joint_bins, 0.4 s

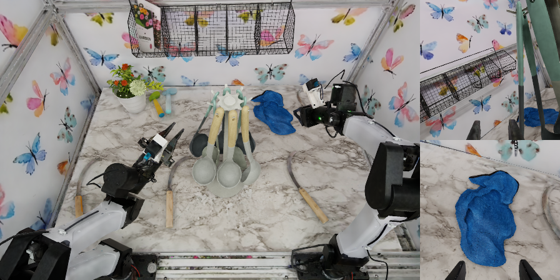R joints -6 103 70 -10 -21 -17, 487 -289 146, 71 30 -63, 37 -93 -3, 49. L joints -23 65 17 69 16 17, 294 131 305, 72 -61 33, -49 -78 -38, 22. Camera -106 31 835, 56 1 -83, 0 -100 -2

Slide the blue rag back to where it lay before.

149 151 140 103 172 163 134 128 128 128 128 128 128 63
